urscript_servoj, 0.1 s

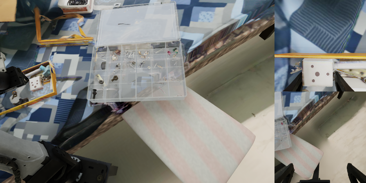R joints -12 77 98 -83 -6 -10, 278 -273 325, 47 0 -88, -1 -100 -1, 93. L joints 56 106 55 -17 9 20, 237 536 21, 34 23 -91, 57 -82 1, 56. Camera 54 -6 559, 37 17 -91, 20 -97 -10
servoj([-0.2057, 1.3469, 1.7154, -1.4565, -0.0986, -0.1772]) # right
rq_move(0) # right
servoj([0.9841, 1.8435, 0.9683, -0.2987, 0.1594, 0.3462]) # left
rq_move(103) # left

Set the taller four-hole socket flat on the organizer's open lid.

servoj([0.9841, 1.8435, 0.9674, -0.2987, 0.1595, 0.3463]) # left
rq_move(127) # left
